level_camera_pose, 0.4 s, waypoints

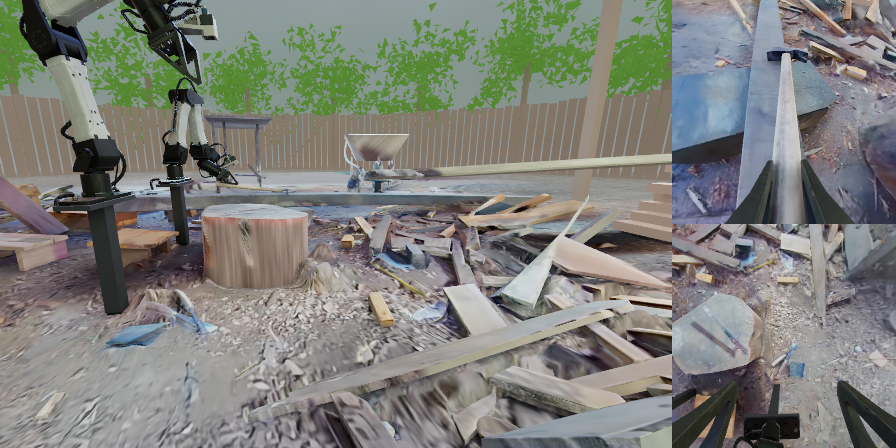R -345 -184 800, 47 88 3, 10 -2 -99, 94. L -518 148 1619, 81 56 18, 29 -11 -95, 26. Camera 404, 0 22 98, 100 0 0
R414454450547588503510498401094 L371537655581556518529489405026

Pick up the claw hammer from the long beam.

L372543661580553529534499406000
